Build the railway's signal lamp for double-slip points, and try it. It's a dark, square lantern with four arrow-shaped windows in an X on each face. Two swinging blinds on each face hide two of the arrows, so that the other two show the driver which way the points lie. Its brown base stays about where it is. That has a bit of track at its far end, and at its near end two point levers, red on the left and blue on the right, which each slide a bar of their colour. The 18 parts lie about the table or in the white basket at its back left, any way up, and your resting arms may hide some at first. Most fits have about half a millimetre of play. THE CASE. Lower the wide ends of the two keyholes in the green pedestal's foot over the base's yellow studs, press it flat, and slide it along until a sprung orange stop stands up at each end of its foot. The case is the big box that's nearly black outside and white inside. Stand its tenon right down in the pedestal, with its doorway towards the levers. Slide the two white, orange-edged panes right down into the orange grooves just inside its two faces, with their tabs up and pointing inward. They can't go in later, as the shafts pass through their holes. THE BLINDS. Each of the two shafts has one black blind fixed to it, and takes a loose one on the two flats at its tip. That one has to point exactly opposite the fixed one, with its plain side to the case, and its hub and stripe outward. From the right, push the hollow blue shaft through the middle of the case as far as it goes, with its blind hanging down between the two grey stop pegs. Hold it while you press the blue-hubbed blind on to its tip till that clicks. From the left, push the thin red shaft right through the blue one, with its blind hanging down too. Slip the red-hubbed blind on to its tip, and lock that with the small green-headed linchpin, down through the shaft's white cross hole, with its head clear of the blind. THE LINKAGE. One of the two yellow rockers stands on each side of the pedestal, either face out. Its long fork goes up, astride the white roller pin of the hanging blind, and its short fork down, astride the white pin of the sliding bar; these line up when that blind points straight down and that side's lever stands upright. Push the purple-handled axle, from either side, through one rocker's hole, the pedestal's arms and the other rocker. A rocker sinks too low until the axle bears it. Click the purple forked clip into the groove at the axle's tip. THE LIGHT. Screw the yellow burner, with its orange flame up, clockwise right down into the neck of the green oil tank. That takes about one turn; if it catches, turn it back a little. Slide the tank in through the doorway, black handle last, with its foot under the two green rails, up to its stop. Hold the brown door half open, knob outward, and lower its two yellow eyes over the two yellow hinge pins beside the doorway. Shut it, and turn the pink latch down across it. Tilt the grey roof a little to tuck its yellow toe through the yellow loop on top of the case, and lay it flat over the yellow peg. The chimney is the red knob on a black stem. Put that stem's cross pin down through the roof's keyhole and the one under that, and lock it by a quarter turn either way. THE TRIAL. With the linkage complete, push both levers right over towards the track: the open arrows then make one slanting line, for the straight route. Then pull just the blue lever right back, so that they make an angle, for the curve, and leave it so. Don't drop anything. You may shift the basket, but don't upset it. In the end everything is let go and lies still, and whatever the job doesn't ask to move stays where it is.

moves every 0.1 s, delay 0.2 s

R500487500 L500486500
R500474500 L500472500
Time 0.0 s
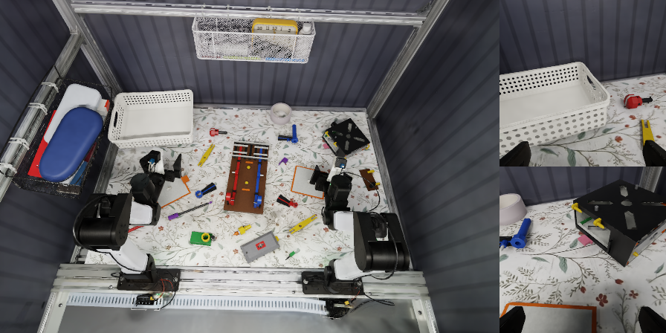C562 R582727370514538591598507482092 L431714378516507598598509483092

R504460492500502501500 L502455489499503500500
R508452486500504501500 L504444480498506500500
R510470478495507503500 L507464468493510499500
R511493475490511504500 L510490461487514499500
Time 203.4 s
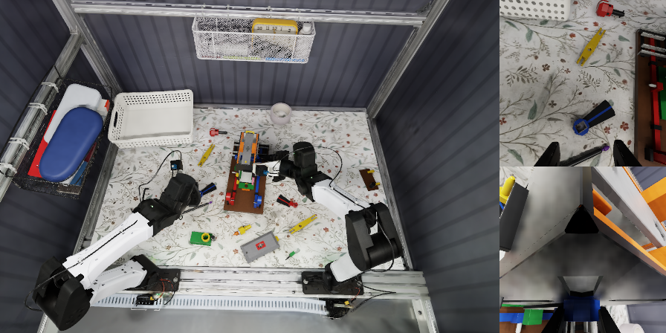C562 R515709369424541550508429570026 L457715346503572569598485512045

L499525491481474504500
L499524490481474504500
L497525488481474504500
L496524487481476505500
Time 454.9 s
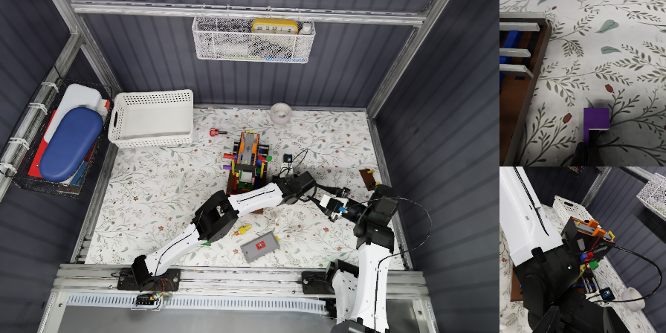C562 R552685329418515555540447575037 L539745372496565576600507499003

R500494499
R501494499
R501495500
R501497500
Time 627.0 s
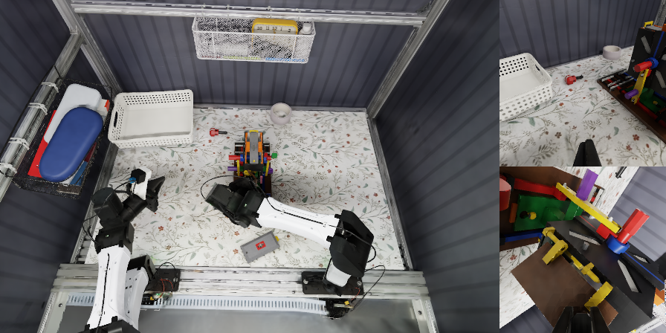C562 R507703346515554583454429554015 L437697344550523583586501449000

R500508500
R500508500
R500505500
R499502500
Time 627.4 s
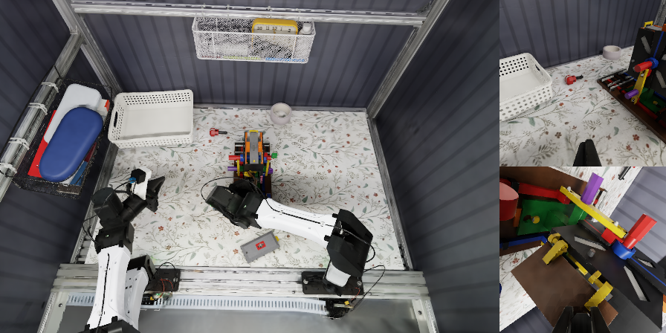C562 R507706346515554583454430554015 L437697344550523583586501449000

R500501500
R500500500
hold
R499499499
R498499499
R499500498500499499490
R499502498
R500502498499499499490
R500503498
R500503498
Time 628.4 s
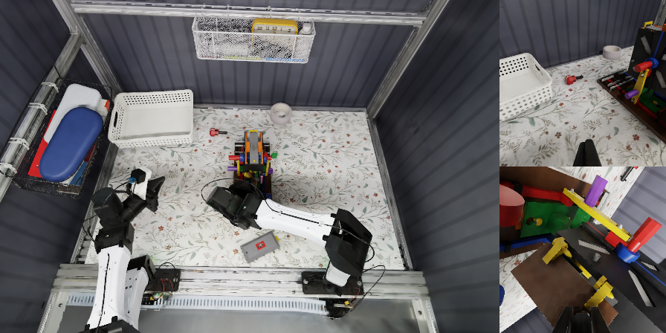C562 R507707346515554583454430554015 L437697344550523583586501449000

R500503498
R500503498
R500503498
R500503498
R500503498
R501503498
R501503498
R501503499
R501502499
R502502499
R501502498
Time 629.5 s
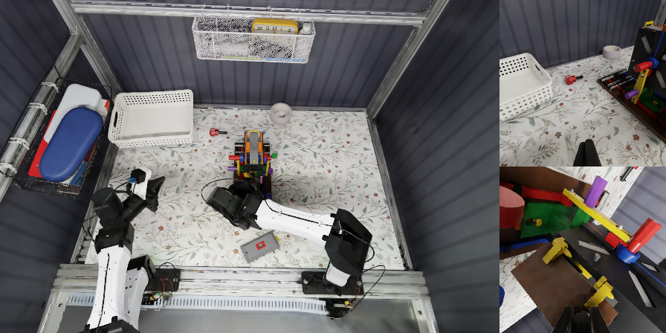C562 R507707346514554583454429554015 L437697344550523583586501449000

R501502498
R501502499
R501502499
R501502499
R501502499
hold
R500500500
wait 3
R502500501500494500490
R504500503500489500490
R503499503500483500490
R502498504499480500490
R502498505499479499490
R501498505499479498490
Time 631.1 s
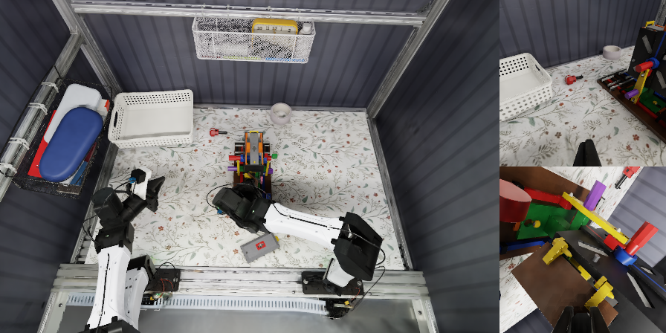C562 R508707347501553585447428546015 L437697344550523583586501449000

R501499505500479498490
R501499505500479498490
R501499505500478499490
R500498505500479499490
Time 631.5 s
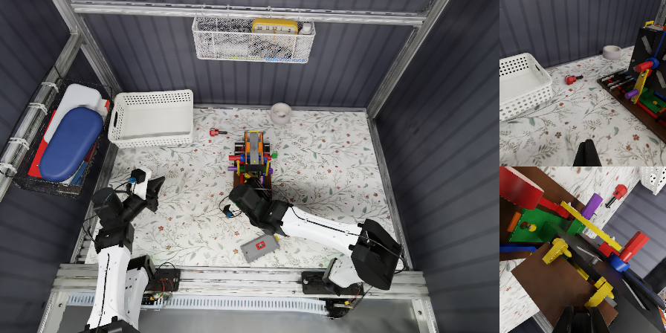C562 R509707348484554583439429534015 L437697344550523583586501449000

R500499505500479499490
R500500504500479498490
R501500504501479498490
R501501503501479499490
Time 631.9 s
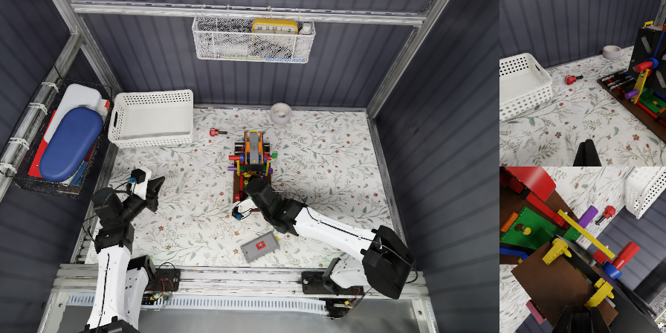C562 R509707349469555578433429523015 L437697344550523583586501449000

R501501502501485499490
R500500501501491499490
R500500500501496499490
hold
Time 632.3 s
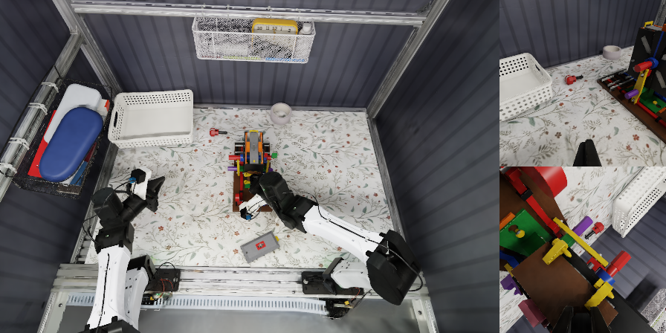C562 R510707350457554572430430511015 L437697344550523583586501449000

R500500499
R499500499
R499500499500500500514
R500500500500501500507
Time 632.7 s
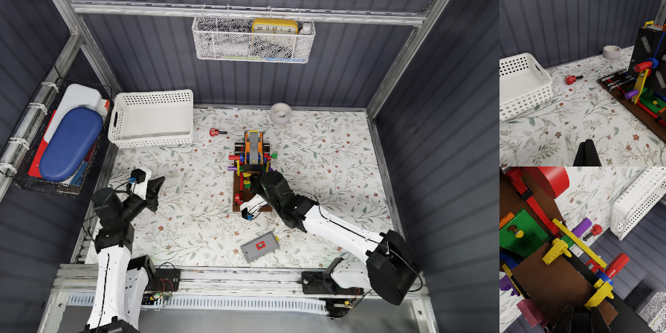C562 R510707350456554572429430510015 L437697344550523583586501449000

R501500500500501500505
R499494503
R500494503
R500494503
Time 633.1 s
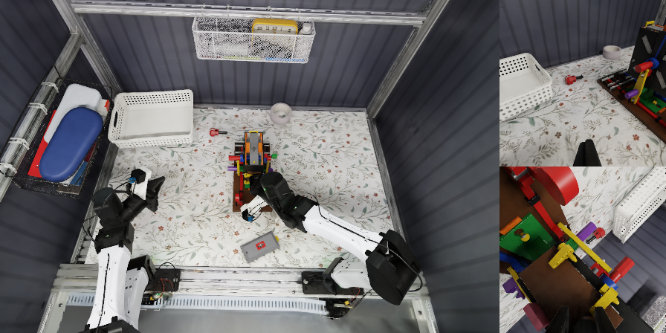C562 R510709349456556570428431511022 L437697344550523583586501449000

R500494503
R499494503
R499494503
R499494503
R499494503
R499495503
R499495503
R499495503
R499495502
R499496502
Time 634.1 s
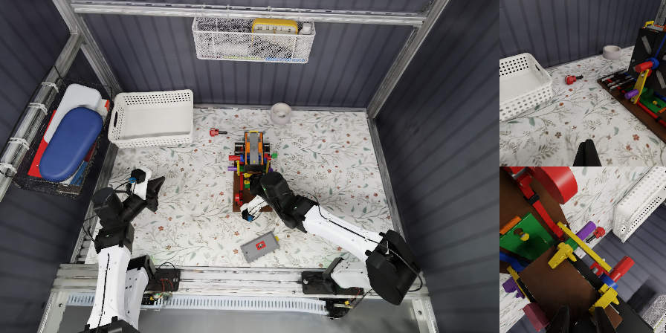C562 R510708350457556571429431511022 L437697344550523583586501449000

R499496501
R498496501
R498497501
R498497500
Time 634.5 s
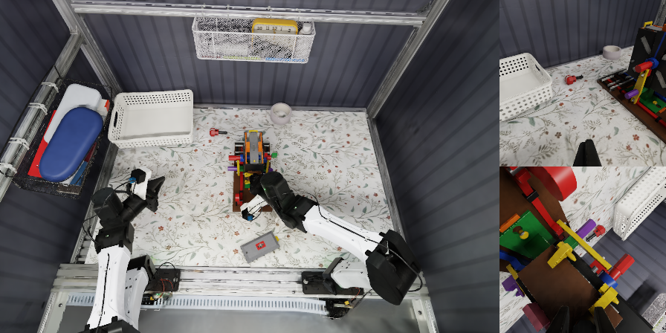C562 R510708350457555572429431511022 L437697344550523583586501449000

R498498499
R498499499
R498499500
R498499500
R498499499
R498499499
hold
R500500502
R502500504
R502500506500501500500
R502501506
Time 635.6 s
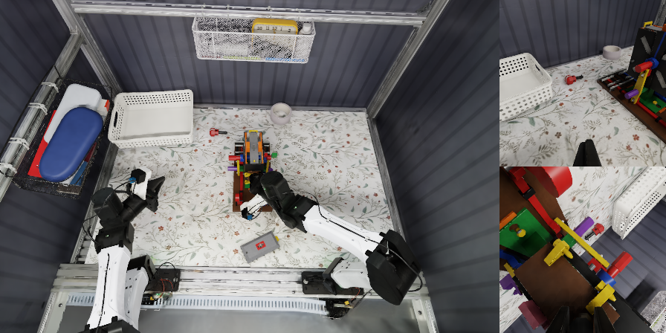C562 R510707350457554572429430511022 L437697344550523583586501449000

R502500506
R504500506501501499500
R504498506
R504498506501502500500
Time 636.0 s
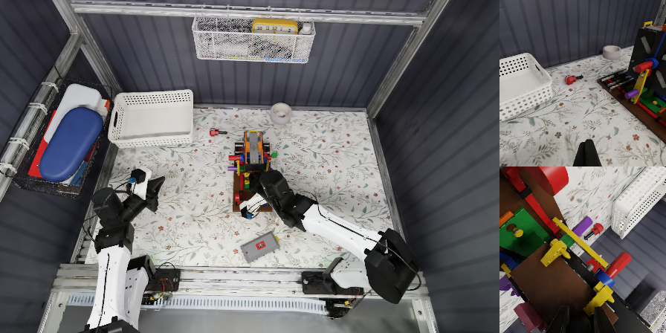C562 R510707351457554572430430511022 L437697344550523583586501449000

R503499506
R503499505
R503499504
R503499504
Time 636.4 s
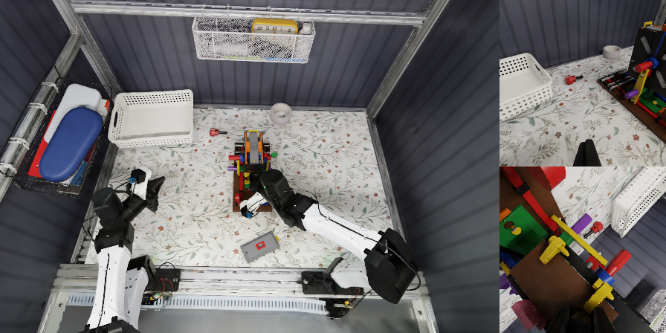C562 R510707352457554573430430511022 L437697344550523583586501449000

R503499504
R503499504
R502499503
R502500503
R502500502
R502500502
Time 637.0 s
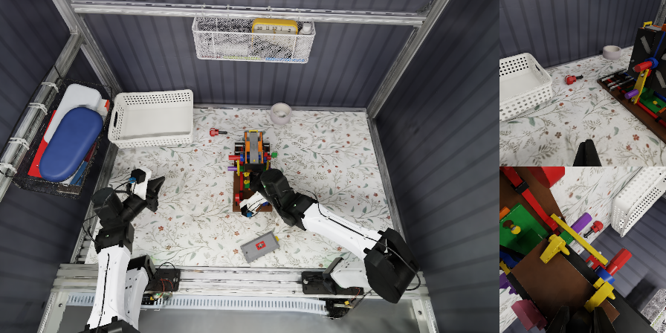C562 R510707352457554573430429511022 L437697344550523583586501449000

R502500502
R502500501
hold
hold
